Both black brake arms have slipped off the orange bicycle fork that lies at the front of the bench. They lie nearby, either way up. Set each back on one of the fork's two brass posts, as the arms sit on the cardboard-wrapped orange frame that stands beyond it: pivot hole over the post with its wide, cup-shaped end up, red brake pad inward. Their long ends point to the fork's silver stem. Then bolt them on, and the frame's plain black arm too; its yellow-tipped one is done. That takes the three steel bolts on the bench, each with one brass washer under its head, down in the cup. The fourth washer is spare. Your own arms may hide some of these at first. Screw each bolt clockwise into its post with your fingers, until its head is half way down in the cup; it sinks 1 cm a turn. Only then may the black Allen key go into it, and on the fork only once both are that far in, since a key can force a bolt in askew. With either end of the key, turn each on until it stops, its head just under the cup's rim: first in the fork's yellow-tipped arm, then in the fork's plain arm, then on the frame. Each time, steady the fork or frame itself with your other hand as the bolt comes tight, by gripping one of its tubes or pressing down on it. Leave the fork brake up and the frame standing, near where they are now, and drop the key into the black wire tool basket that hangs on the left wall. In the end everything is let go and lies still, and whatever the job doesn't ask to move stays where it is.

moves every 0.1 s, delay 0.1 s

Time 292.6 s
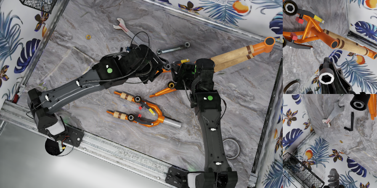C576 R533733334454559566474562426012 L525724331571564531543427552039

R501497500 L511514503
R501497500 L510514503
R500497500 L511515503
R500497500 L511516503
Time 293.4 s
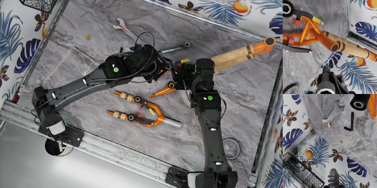C576 R533733334454559566474562426012 L528727333571563531543426552039

R500497500 L505507500
R500497500 L505508500
R500498500 L505507500
R501498500 L505508500
R501498500 L505508500
R500498500 L505508500
R500498500 L505508500
R500497500 L505508500
R500497500 L505508500
R500498500 L504507499
R500497500 L503503499
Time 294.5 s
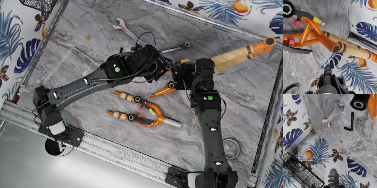C576 R533733334454559566474562426012 L529728333571564530543427553039

R500498500 L502499498
R500498500 L502498498
R501498500 L502498498
R501498500 L502498498
R500498500 L502498498
R500498500 L501498499
R500498500 L501498499
R500497500 L501498500
R500498500 L501498500
R500498500 L501498500
R501498500 L501498501500500499460
R501498500 L500498501500500499460
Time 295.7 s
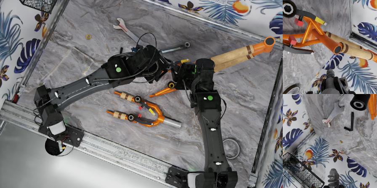C576 R533732334454559566474562426012 L529729333570565530544428553030

R500498500 L500498501500500499479
R500498500 L500498501500500499480
R500498500 L500498501500500499480
R501498500 L500498501
R500498500 L500498501
R500498500 L501498500
R500498500 L501498500
R500498500 L501498500
R500498500 L501498500
R500498500 L501498500
R500498500 L501498500
R500498500 L501498500
R500498500 L501498500
R501498500 L501498500
R501498500 L501498500
R501498500 L501498500
L501498500
R500498499501500500521
R499498499501500500521
R500499499501500500517
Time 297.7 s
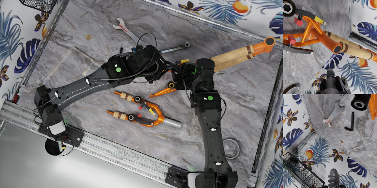C576 R533732334454559567474563427023 L530729333571564529544427553021

R500502500
R500506500
R500507499
R503504495
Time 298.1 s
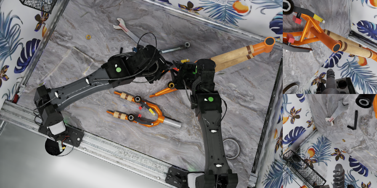C576 R533730334454557568474564428031 L530729333571564529543427553021

R506500491
R511494482 L499505498500501504490
R517489475497500499500 L500509496499503507490
R524485474495500501509 L500517493499505512490
R528485477493499504509 L499524490499508516490
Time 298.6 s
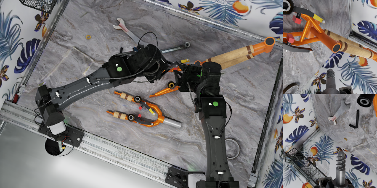C576 R536726331455556570472565430032 L531729333571564529544428553021

R527491481491499505505 L497527487499509517490
R526496479489498508500 L496529486498510518490
R524498478488498510500 L494527486498510518490
R526497478488498511500 L495527486498510519490
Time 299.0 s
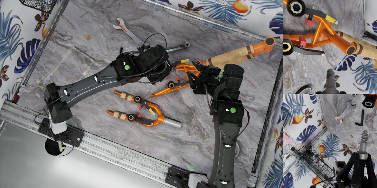C576 R549714326455553572466565431040 L532735331563574523557435551021

R517504484489498510500 L493522487499508516490
R505514490489496507500 L493527486498510517490
R496523494489496506500 L492531485497511519490
R495523497490496504500 L493526488497509516490
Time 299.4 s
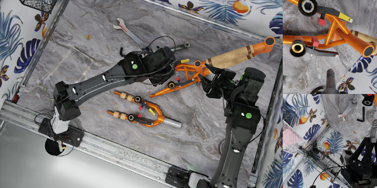C576 R556708322453552572461561431040 L533740329555582518568444547021

R497520499492497503500 L492528489497507515490
R498519500493498503500 L489527489497506514490
R498519501493498502500 L492523491498505512490
R498519501493498502500 L493518493498504509490
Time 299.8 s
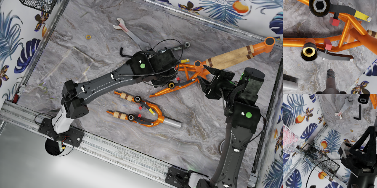C576 R555709321451552570462559429040 L534747327546588513576453544021

R499519501493498502500 L493517494498503508490
R499519501493498502500 L493515495498503507490
R499519501493498502500 L494515496498502507490
R499519501493498502500 L494516496498502507490
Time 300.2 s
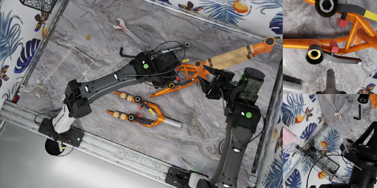C576 R555709321451552570462559429040 L534750327543590511579457544021

R499519502493499502500 L494516496498502507490
R499516501494499502500 L494516495498502507490
R499513500495499502500 L494513495499502506490
R499513500495499502500 L493510495499502505490
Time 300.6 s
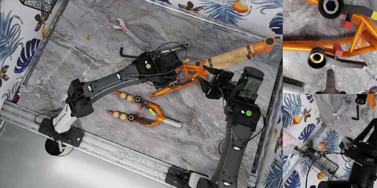C576 R555711321450553568462558428040 L534753327541591510580459544021

R499513500495499502500 L493508496499502505490
R499513500495499501500 L493508496499502505490
R499513500495499501500 L493508496499502505490
R499513500495499501500 L493507495499502505490
R500512501495500501500 L493507496499502505490
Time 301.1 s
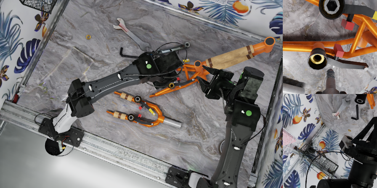C576 R555711321450553568462557427040 L534754327540591510580460544021

R500512501495500501500 L494506496499502504490
R500512501495500501500 L495505496500502503490
R500512501495500501500 L495505497500502503490
R500512501496500501500 L495505497500501503490
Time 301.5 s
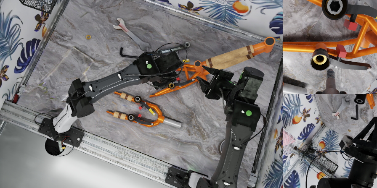C576 R555711321450553568462557427040 L534754326539592509581461544021

R500510501496500501500 L495505496500501503490
R500507500 L495505497
R500507500 L495505497499501503490
R500506500 L495505497499501503490
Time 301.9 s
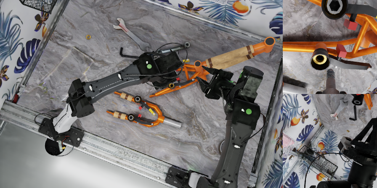C576 R555712321449554567462555426040 L534754326539592509581461543021

R500505500 L495505497499501503490
R500505500 L495505497
R500505500 L495505497499501503490
R500505500 L495504497
R500505500 L496504498
R500505500 L497504498
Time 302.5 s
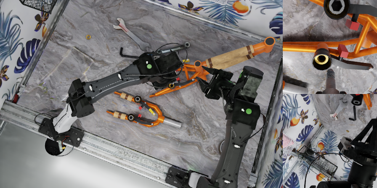C576 R555713321449555567462555426040 L533755326538592509582462543021

R500504500 L497503498
R500503500 L497503498
R500503500 L497503498
R500503500 L498503498
R500502500 L498503498
R500502500 L498503498
R500502499 L498503498
R500502500 L498503498
R500502500 L498503498
R500502500 L498503498
R500502500 L498503498
R500502500 L498503498
R500502500 L498503499
R500502500 L499503499
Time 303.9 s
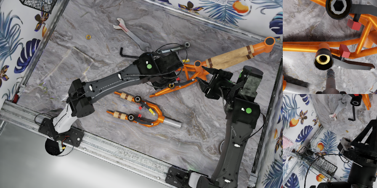C576 R555713321449555566462554425040 L533755326538592509582462543021

R500502500 L499502499
R500502500 L499502499
R500502499 L499502499
R500502500 L499502499
R500502500 L499502500
L499502499
R500502499 L500506499500500502490
R500502499 L501509499
R500502500 L501509500
R500502499 L501509501500499503490
R500502500 L500509502
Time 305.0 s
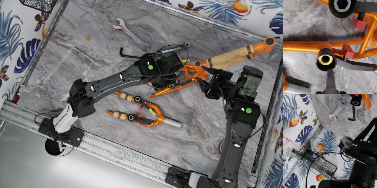C576 R555713321449555566462554425040 L533756325536593508583464543021

R500502499 L500508502
R500502499 L500506502501499502490
L501506502
R500502500 L500506502
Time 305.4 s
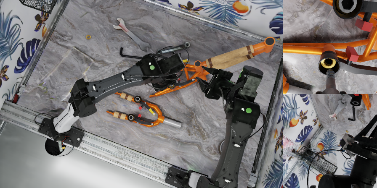C576 R555713321449555566462554425040 L533759325534594507584466543021

R500502499 L500504503
L500502503
L500501503
L500502503
L500501503
L500501504
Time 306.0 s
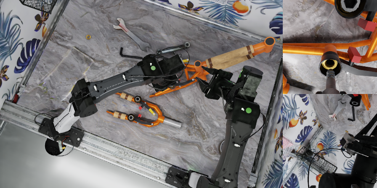C576 R555714321449555566462554425040 L533760324534594507584467543021

L499501504
L500501504
L500501504
L500501504
L499501504
L499501504
L500501503
L500501503
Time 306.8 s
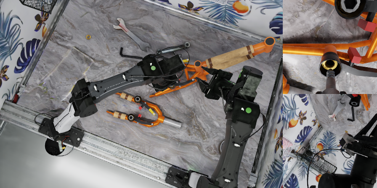C576 R555714321449556566462554425040 L533760325533594507584467543021

L500501503
L500501503
L500501503
L500501502
L500501502
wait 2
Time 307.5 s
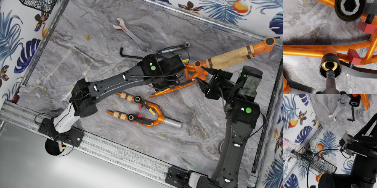C576 R555714321449556566462554425040 L533760325533594508584467543021

L500502501
L500503501499499501490
L500505501
L499506502
L500504502
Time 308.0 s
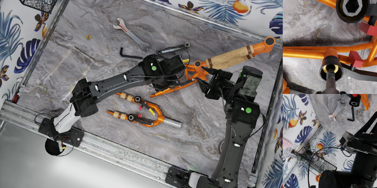C576 R555714321449556566462554425040 L533762325532594508584468543021

L500504502
L501506501
L501508501
L503508502
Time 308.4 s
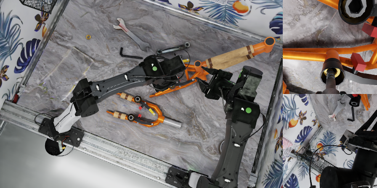C576 R555714321449556566462554425040 L533764325532594508585468543021

L503509502
L503510501
L503511501
L503512501
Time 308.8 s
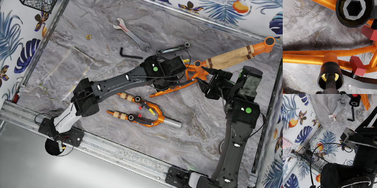C576 R555714321449556566462554425040 L534765326532594508584467543021

L504511501
L504510501
L504510501
L502507500
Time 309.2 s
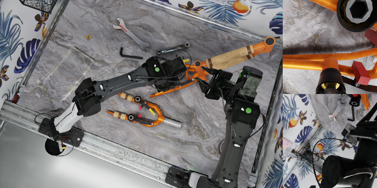C576 R555714321449556566462554425040 L535768326532594508584468543021

L502505500
L502505500
L502505500
L502506500
L502506500
L502505500
L502505500
L502505500
L502505500
L502506500
L502505500
L502505500
L501503500
L501501500
L501502500505516501490
L501502500510531502490
L501502500515544504490
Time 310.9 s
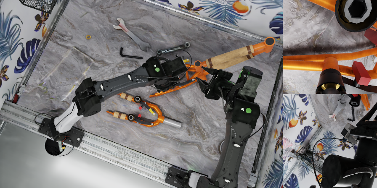C576 R555714321449556566462554425040 L535768327532594508587468538021

L501502500518551504490
L501502500519555505490
L500503500520557505490
L500502500514542504490
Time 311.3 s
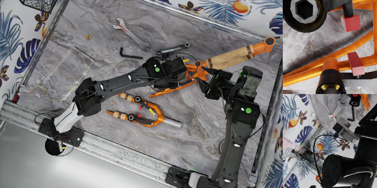C576 R555714321449556566462554425040 L536769326532594508595469491021

L500502499509527502490
L500502499504515501490
L500502499502509501490
L500502499501506500490
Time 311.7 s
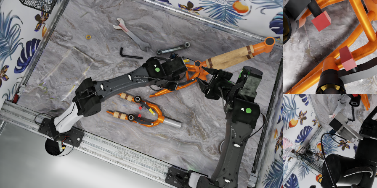C576 R555714321449556566462554425040 L536769326532594508589473464021

L500502499500504500490
L500502499500503500490
L500502499
L500502499
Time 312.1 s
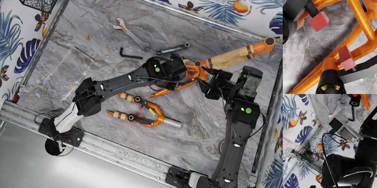C576 R555714321449556566462554425040 L536769326532594508588473462021

L500502499
L500502499
L500502499
L500502499
L500502499500502500514
L500502499500501500508
